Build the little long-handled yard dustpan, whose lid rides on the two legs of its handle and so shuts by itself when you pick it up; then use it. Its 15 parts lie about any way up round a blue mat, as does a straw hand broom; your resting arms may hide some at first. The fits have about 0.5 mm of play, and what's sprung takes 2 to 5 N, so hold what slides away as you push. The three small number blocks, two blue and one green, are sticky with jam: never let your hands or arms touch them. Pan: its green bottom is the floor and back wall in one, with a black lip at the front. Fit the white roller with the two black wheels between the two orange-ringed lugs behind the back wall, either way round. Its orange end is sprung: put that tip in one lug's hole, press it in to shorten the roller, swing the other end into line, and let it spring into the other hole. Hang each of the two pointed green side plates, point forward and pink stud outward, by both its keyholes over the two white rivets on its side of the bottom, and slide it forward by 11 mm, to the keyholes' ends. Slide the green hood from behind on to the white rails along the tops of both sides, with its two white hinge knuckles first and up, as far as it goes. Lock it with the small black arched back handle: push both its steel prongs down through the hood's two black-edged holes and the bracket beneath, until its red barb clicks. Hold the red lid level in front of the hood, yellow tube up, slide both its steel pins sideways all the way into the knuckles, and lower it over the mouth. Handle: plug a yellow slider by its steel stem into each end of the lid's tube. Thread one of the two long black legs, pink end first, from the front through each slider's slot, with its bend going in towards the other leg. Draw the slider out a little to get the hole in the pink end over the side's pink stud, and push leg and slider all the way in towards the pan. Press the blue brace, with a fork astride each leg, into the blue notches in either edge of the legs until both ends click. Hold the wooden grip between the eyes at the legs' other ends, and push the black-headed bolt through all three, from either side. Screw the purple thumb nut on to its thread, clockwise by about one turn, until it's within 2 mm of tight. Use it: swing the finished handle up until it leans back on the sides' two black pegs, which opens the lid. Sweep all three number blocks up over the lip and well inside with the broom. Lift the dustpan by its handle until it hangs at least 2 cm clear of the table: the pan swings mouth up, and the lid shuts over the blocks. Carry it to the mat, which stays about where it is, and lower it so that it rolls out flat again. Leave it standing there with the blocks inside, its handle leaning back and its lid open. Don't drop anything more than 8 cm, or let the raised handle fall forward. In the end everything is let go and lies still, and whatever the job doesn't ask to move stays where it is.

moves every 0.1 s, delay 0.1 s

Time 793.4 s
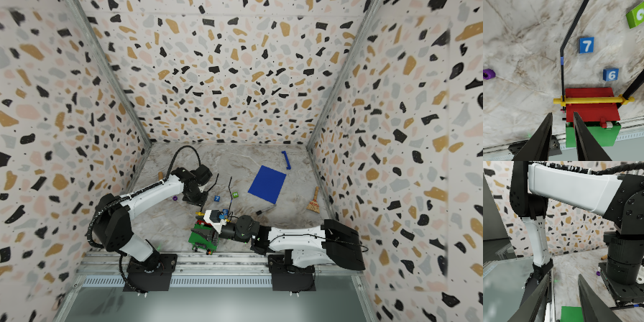C550 R461648298401494515514509599041 L453699342508599511598495479031

R505440516502498505500
R507442520502499504500
R508450530502502500500
R509457537501505498500
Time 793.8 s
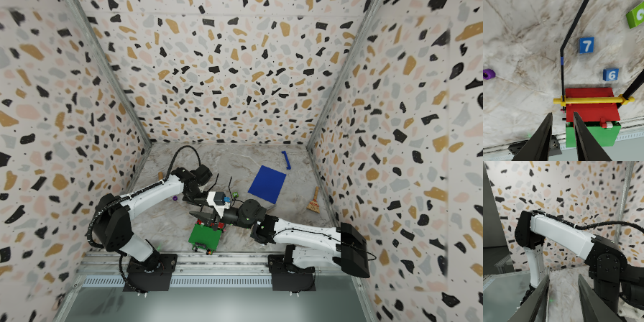C550 R463627306403483515515506599041 L453699342508599511598495479031

R508472539500506494500
R506485538499507492500
R503496537498507490500
R500505540497507489500
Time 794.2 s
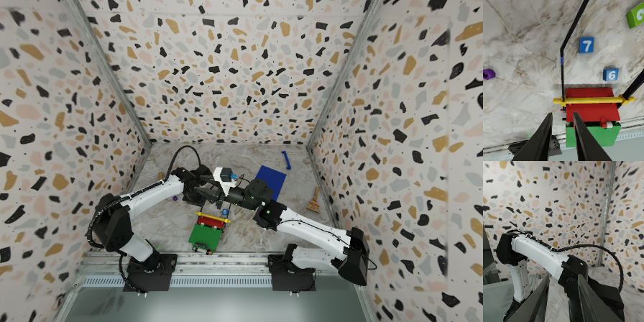C550 R467615318404482523523504597041 L453699342508599511598495479031

R501508542496508489500
R502509543496509489500
R504510542496509490500
R506511542496509490500
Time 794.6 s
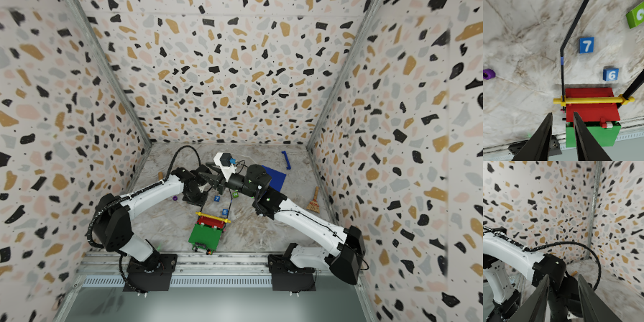C550 R468615334407492535535504594041 L453699342508599511598495479031

R507513542496509490500
R508515541495509490500
R509516540495508491500
R510516540495508491500
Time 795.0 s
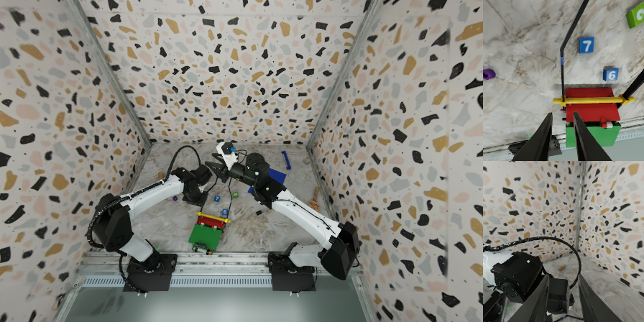C550 R471618347411500545545505589041 L453699342508599511598495479031

R511517539495508491500
R512517538494508491500
R513517537494508492500
R515519537494508492500
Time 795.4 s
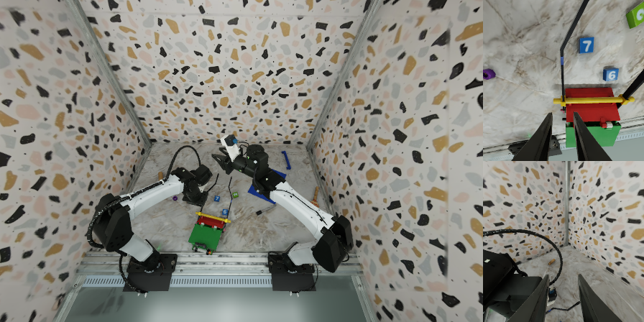C550 R475624362417510555555505583041 L453699342508599511598495479031

R516521537494508492500
R517522537494509491500
R519522536494509492500
R520522535493509492500
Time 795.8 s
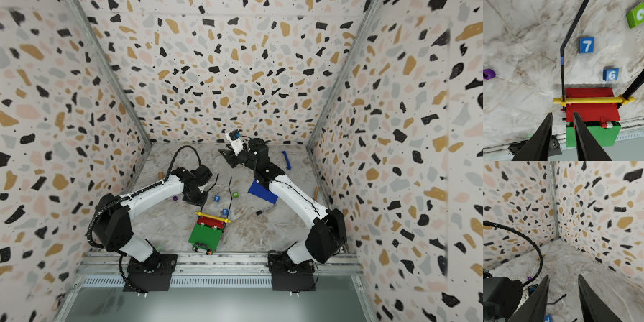C550 R480630373423518561562506578041 L453699342508599511598495479031

R522522534493509492500
R523523534493509492500
R525524533493509492500
R525525532493509492500
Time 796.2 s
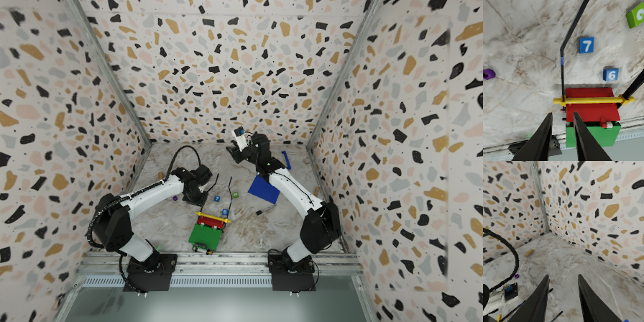C550 R488637385431528567571507570041 L453699342508599511598495479031

R526525531493509493500
R527525529493508493500
R526524527493508493500
R519517520494506494500
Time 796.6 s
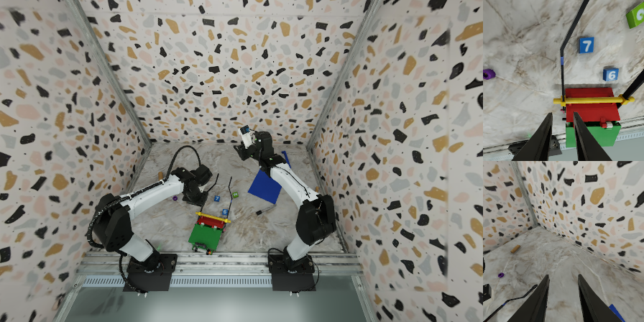C550 R496645395439536571578507563041 L453699342508599511598495479031

R515515515495505495500
R513513512496504496500
R514512513496504496500
R512511512496503497500
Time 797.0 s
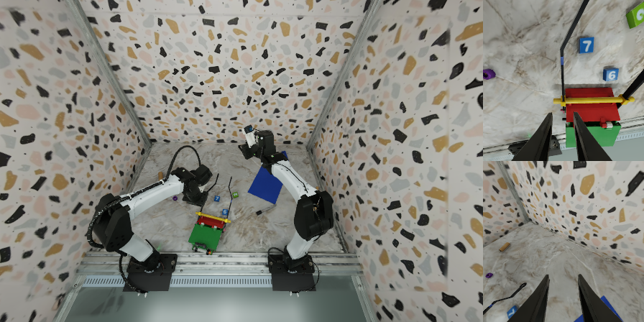C550 R502650400445542572581506558041 L453699342508599511598495479031

R510509510497503497500
R508508508497502497500
R507507508497502497500
R508507508497502497500
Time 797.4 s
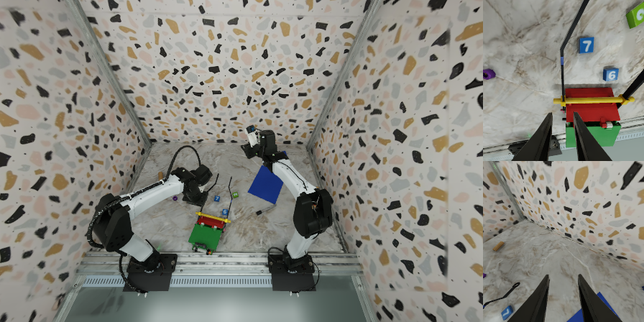C550 R505652403448544573583506556041 L453699342508599511598495479031

R507507507497502497500
R507507507497502498500
R506507507497502498500
R505506506498502498500
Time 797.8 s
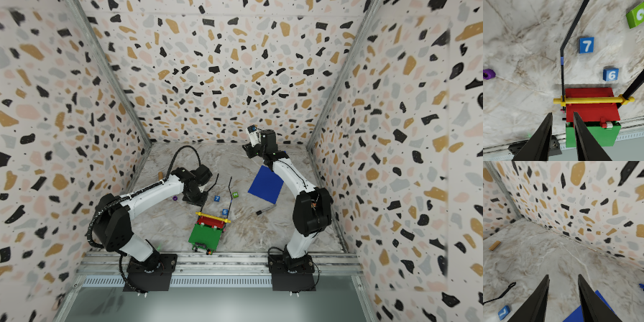C550 R506653404449546573584506554041 L453699342508599511598495479031

R503504504
R502503503
R501503503
R501503503
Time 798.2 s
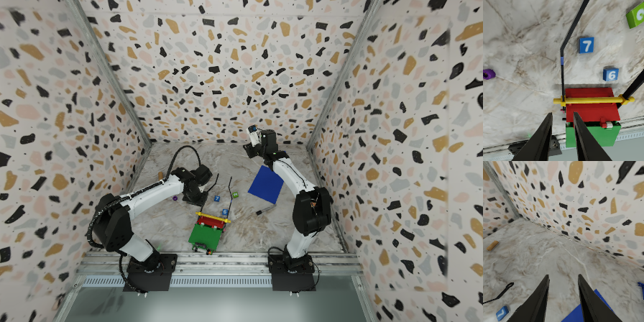C550 R507654405450546573584506553041 L453699342508599511598495479031

R501503503
R501503503
R501503503
R501502502
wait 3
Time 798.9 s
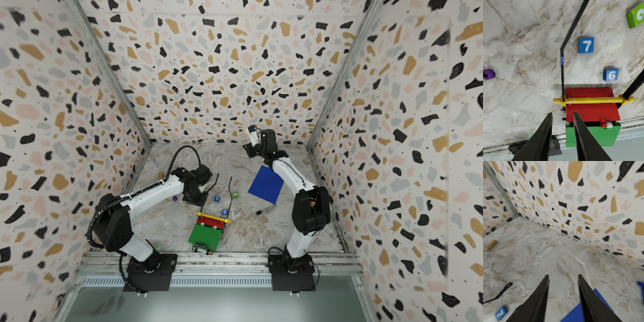C550 R507655405451548573585506553041 L453699342508599511598495479031

R511508508498502498500
R522516514495505497500
R531524519493507496500
R534529518492508496500
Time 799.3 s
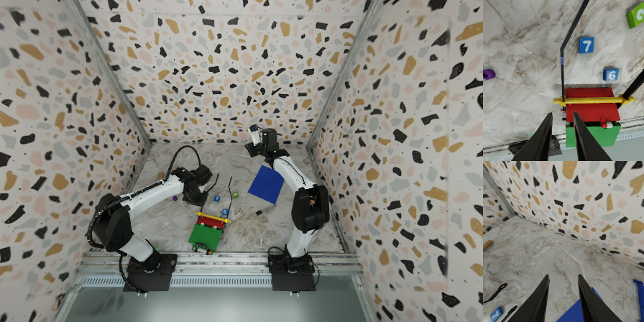C550 R511657408454550574586506550041 L453699342508599511598495479031

R533529515492507495500
R532527514492507496500
R533525513492507496500
R534526512492507496500
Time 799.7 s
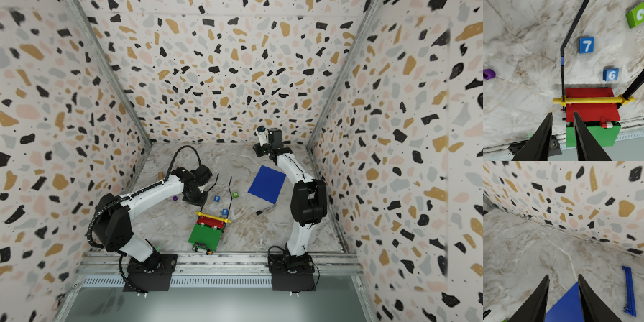C550 R523666415463558573591506542041 L453699342508599511598495479031

R534527510492506496500
R535528508491506496500
R535529507491506496500
R535529506491506496500
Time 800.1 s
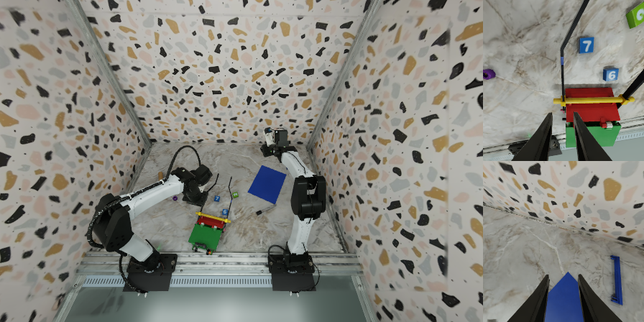C550 R535674419471565571594505534041 L453699342508599511598495479031

R535529504491506497500
R535529502491506497500
R535529501490507497500
R536529500490507497500
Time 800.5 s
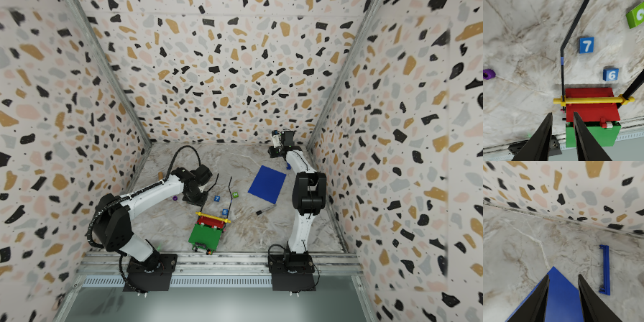C550 R547682422479571567597505526041 L453699342508599511598495479031

R535530498490506498500
R536531496490506498500
R536531495490506498500
R535531494489506498500
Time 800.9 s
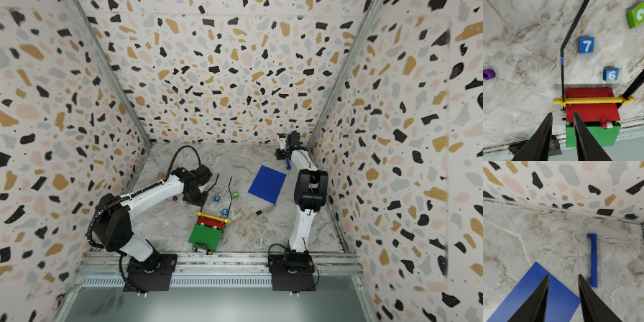C550 R560690423486577562598504517041 L453699342508599511598495479031

R533529493490505498500
R522522493492503499500
R518520491492503500500
R515518492493502500500
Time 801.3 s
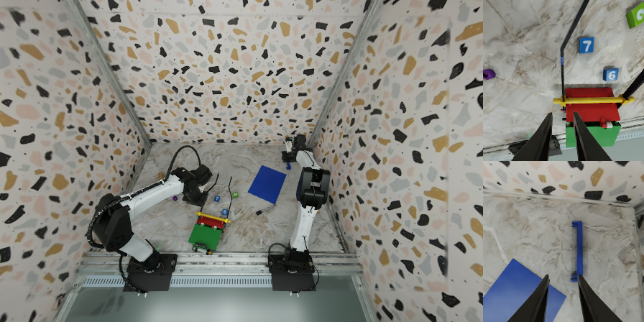C550 R570697423491581558599503511041 L453699342508599511598495479031

R514517493493502500500
R514518492493502500500
R510516492494502500500
R507514492495501500500
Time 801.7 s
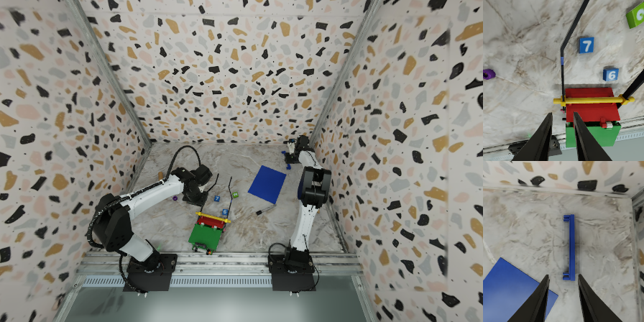C550 R576701422493584554600503507041 L453699342508599511598495479031

R506512493495501500500
R506513493495501501500
R506514492495501501500
R506514492495501501500
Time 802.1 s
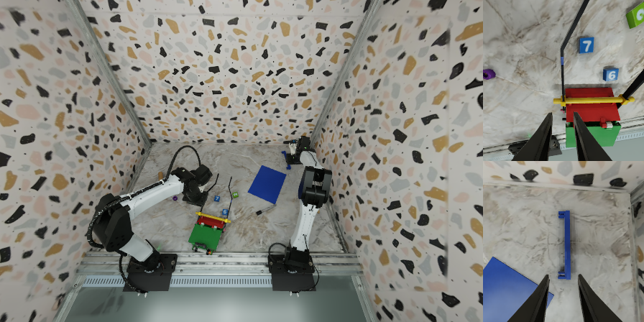C550 R578702422494585553600503506041 L453699342508599511598495479031

R505513492495501501500
R502512493495500501500
R500510494496500501500
R499508495496500501500
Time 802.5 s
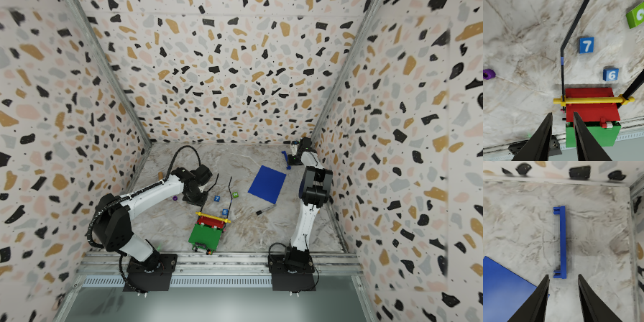C550 R580704421495586551600503504041 L453699342508599511598495479031

R498507495497500501500
R498507495497500501500
R498507494497500501500
R498507494497500501500
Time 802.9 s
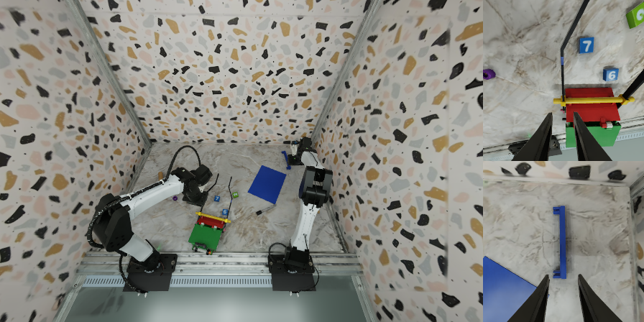C550 R580704421495586551600503504041 L453699342508599511598495479031

R498507494497500501500
R498507494497500501500
R498508494497500501500
R498507494497500501500
R498507495497500501500
R498507495497500501500
R498507495
R499506495
R499506496
R499506496
R499506496
R499506496
R499506496
R499506496
R499506496
R499506496
R499506496
R499506496
R499506497
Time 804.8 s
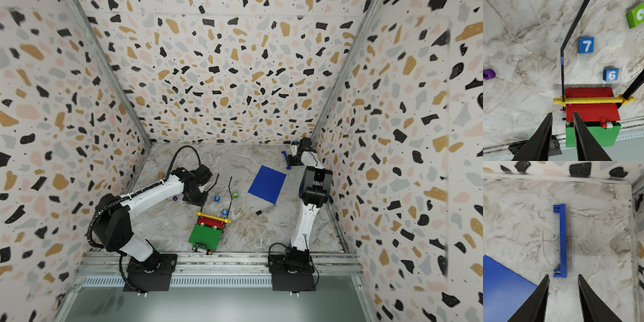C550 R580704421495586550600504504041 L453699342508599511598495479031

R499505497
R499505498
R499504498
R499503498
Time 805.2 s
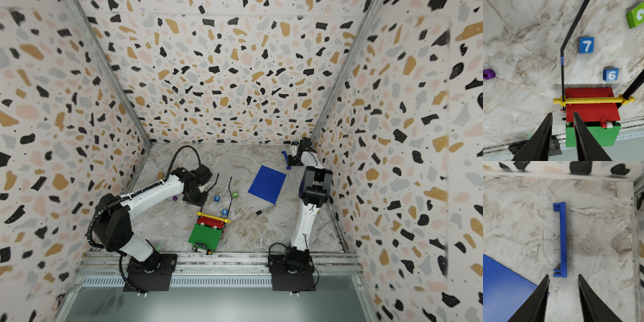C550 R580705420494587549600504504041 L453699342508599511598495479031

R499503498
R499503498
R499503498
R499503498
R499502499
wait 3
R500505503
R500510505
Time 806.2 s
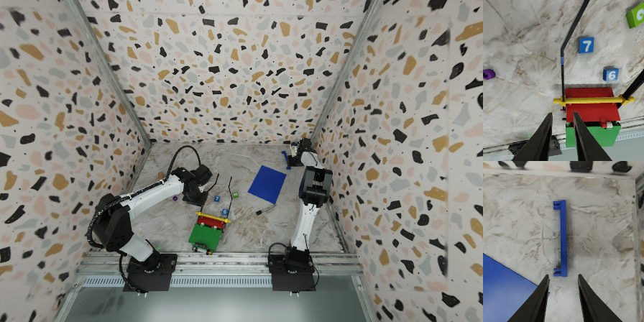C550 R580705420494587549600504504041 L453699342508599511598495479031

R501514508
R501512512
R501508516503500499500
R501502519505500499500
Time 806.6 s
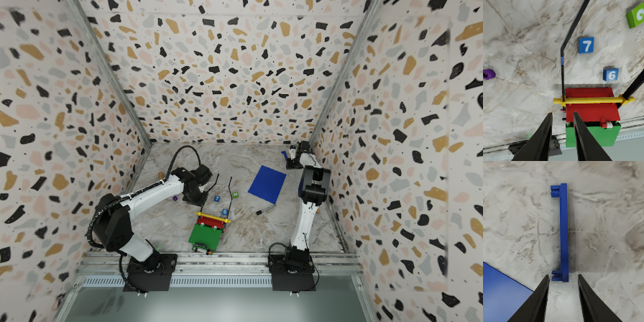C550 R580713419493589544600505504041 L453699342508599511598495479031

R500497520506500498500
R500493517506500498500
R501493517506500499500
R501494516505500499500
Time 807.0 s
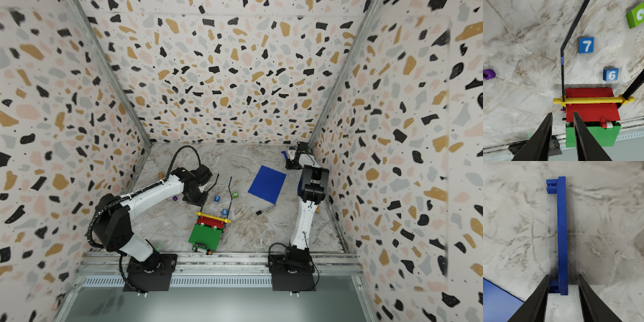C550 R580716421493589544600505504041 L453699342508599511598495479031

R501496517505500499500
R499498516505500499500
R499499514504500499500
R499499511504500499500
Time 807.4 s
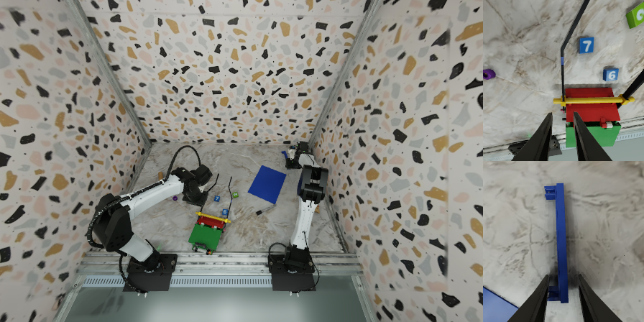C550 R581717423494589546600505504041 L453699342508599511598495479031

R500499510503500499500
R499499508
R499499507
R499499507
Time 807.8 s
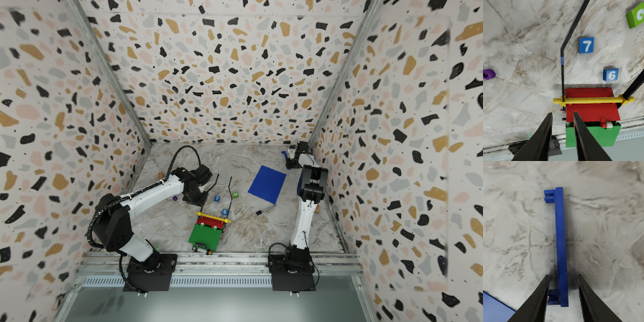C550 R581717424494588547600504504041 L453699342508599511598495479031

R499499507
R499499507
R499499507
R499499507
R499499507
R499499507
R499499507
R499499506
R499499505
R499499505
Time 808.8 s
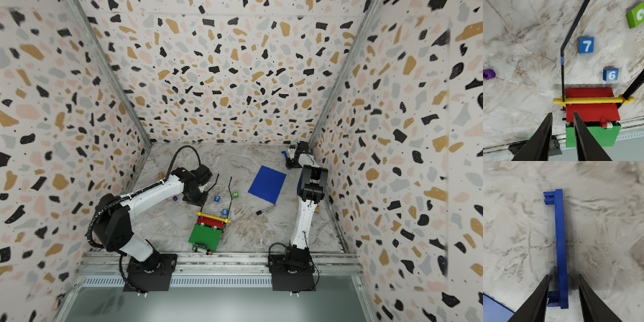C550 R581717425494588548600504504041 L453699342508599511598495479031

R499499504
R498499502
R498499502
R498499502
R498499502
R498499502
R498499502
R498499501
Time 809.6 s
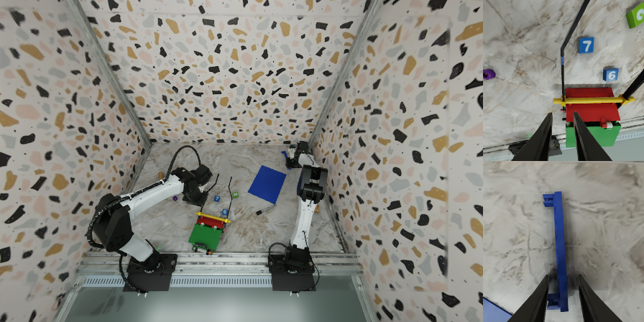C550 R581717426495587548600504504041 L453699342508599511598495479031

R498499501
hold
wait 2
R499499500500500501460
R499499500500500501460
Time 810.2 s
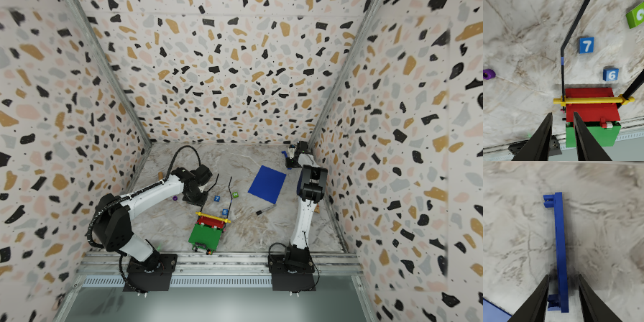C550 R581717426495587548600503504041 L453699342508599511598495479031

R499499500500500500482
R500500499500500500489
R500499500500500500489
R500499499500500500489
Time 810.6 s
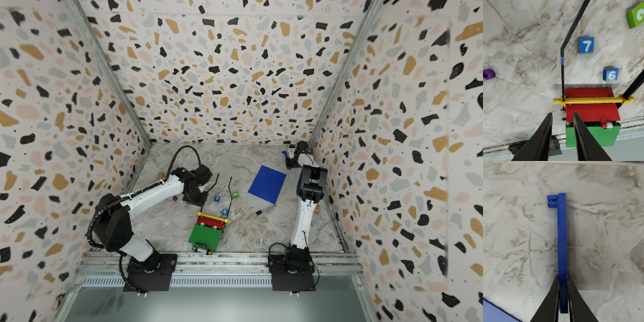C550 R581717426495587549600504504012 L453699342508599511598495479031

R500492499 L501500498498505498523
R500484499 L502499497495509496523
R500477499 L503498496493512493513
R500471500 L505497495492515492500
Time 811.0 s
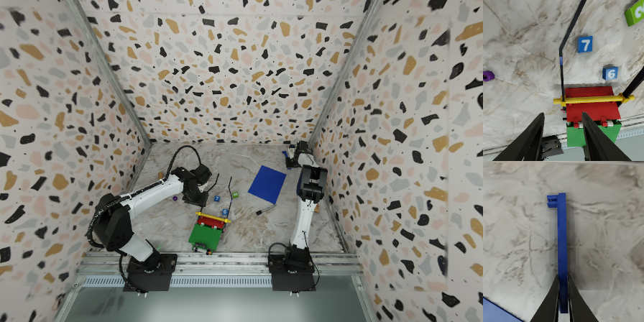C550 R581716426495588548600504504012 L453699342510599509597493476054

R491465498501497499490 L506495493492516490500
R482461496502493498490 L508494492492517490500
R473455492503490497490 L507493492493516490500
R468444492505487495490 L507493493494514490500
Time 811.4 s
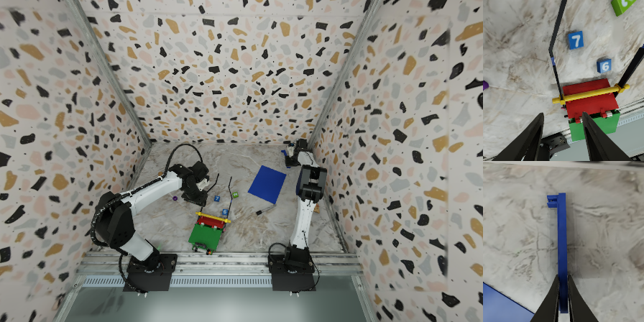C550 R578714425493589546600504506012 L454699342517598502592485465055

R468435492507487494490 L506494492495513490500
R470434489507486494490 L506494493495512491500
R472439485506486494490 L507493494495512490500
R473445482505486494490 L507493494496512490500
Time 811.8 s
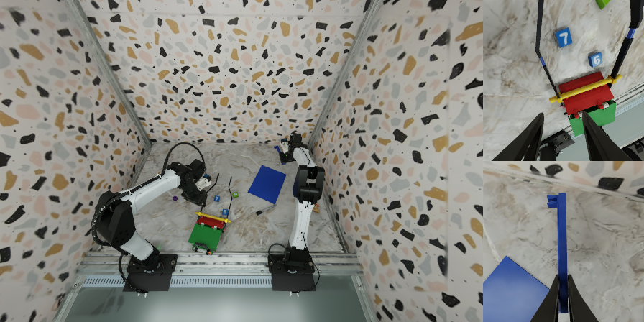C550 R567702424491587548598500520012 L455698341524597496587477456055

R483457485504490496490 L506494494496509492500
R482457483504490496490 L506493494497509492500
R480456480504490495490 L507492495497509491500
R474452477504488495490 L506492495497510490500
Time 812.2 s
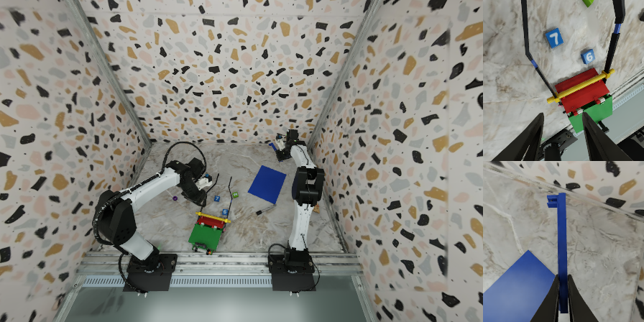C550 R560694421489587549596496529012 L456697341529595492582471451055

R470447474505486495490 L507491495497510489500
R470446473506485495490 L507491495497511489500
R474448471506486494490 L508490495497511489500
R485460476504490496490 L507492495497508491500
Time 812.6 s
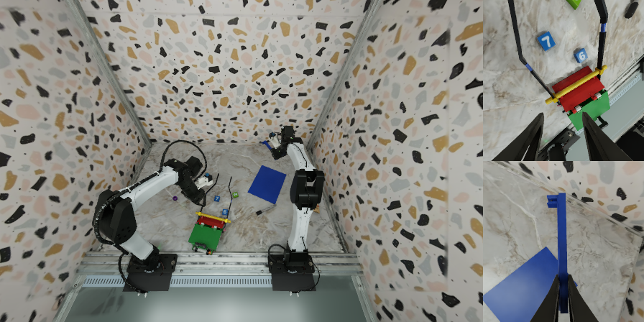C550 R551685416486586549591492541012 L457696341534593489576465445055

R485463475504490496490 L507491495497508490500
R484463472504489495490 L507491495497509490500
R479458468505487495490 L507489496498509488500
R475452464506485495490 L507488496498510488500
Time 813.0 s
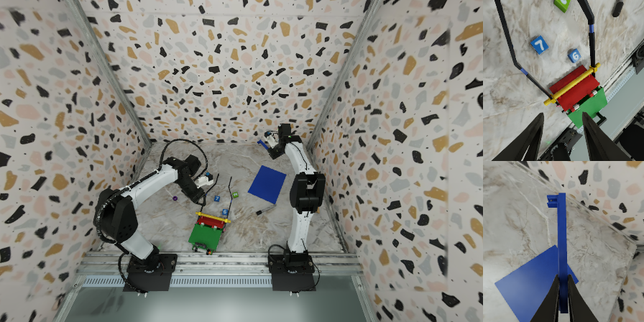C550 R545678411484586549586488550012 L458694341539591485570460440055

R475451463507485495490 L508488495498510487500
R478454462506486495490 L508487495499510487500
R488467470504490496490 L508490494498508489500
R490470469504490496490 L507489495499507489500
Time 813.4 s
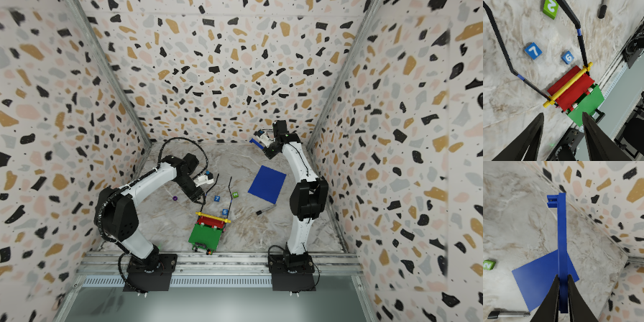C550 R534666401480584551576481562012 L460692341546587482560454435055

R489469466504489495490 L508488496499507488500
R485464460505487495490 L508486497499508487500
R481459455506485495490 L508485497499509486500
R483460454507484495490 L508485497500509486500
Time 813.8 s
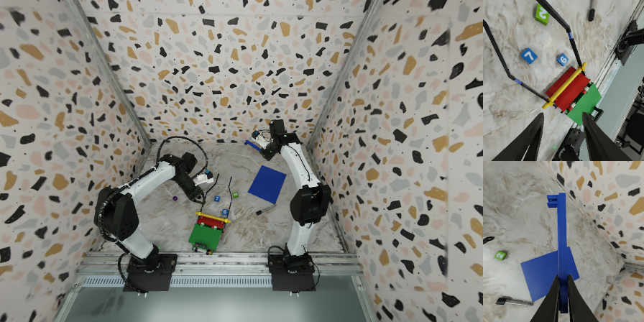C550 R529661394477584550568477570012 L461690342551584480553451431055

R486464454506485494490 L508485496500509486500
R494475465504489495490 L508487495499507488500
R495477464504489495490 L508487496499506488500
R495477461505488495490 L508486496500506487500
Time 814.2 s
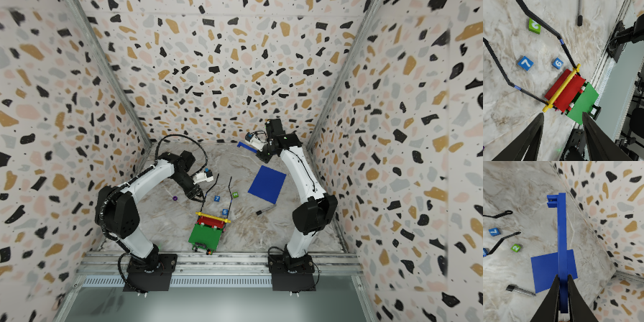C550 R523653384473582550557471577012 L462688343556580478545448427055

R491472454506486495490 L508484497501507486500
R494474463506489496490 L508486497500506488500
R496475462506488496490 L508484498501506487500
R497478461506486494490 L508484498501507486500
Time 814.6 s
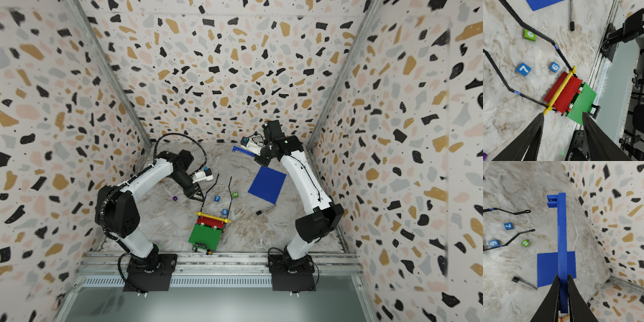C550 R519648374471582550545466582012 L463686343560576476538447424055

R496480460506486494490 L507483498501506486500
R495478454507484493490 L508481500502507483500
R497478451508483493490 L508478500503508482500
R500482457507485493490 L508479500503507483500
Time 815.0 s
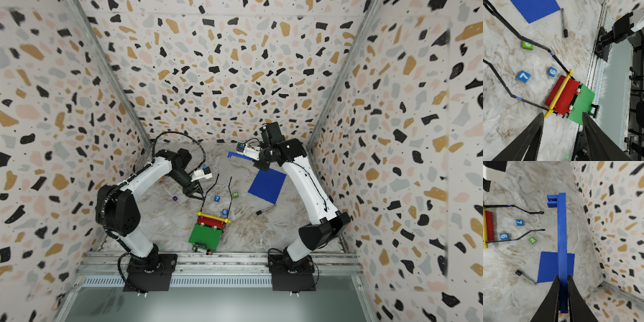C550 R516643363467581549530459586012 L464683344566571475528446421055

R500485458507483492490 L509476501505508480500
R499488459508482490490 L509474501506508478500
R497491458509479488490 L508473502507508478500
R498492458509478488490 L507474502506507479500
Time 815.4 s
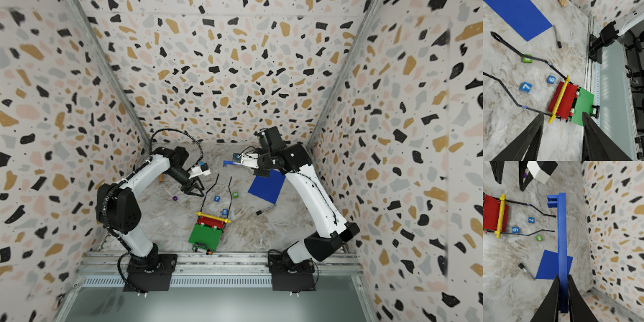C550 R513639352464580548510452587012 L465678347573563475516449416055

R500493464510479487490 L508476501505506481500
R500496469511479487490 L507478500504505483500
R498500476511480486490 L507483498502503487500
R496503482511480485490 L506485497501502490500
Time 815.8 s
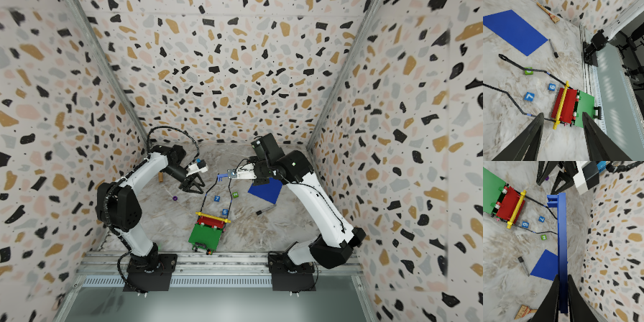C550 R511638342462580546484445582012 L467674349579556475505453412055

R493505489512481484490 L506488497499501491500
R490508494512481483490 L505488497499501492500
R485514502512482482490 L505489497498500493500
R480518509512483481490 L505489497498500493500
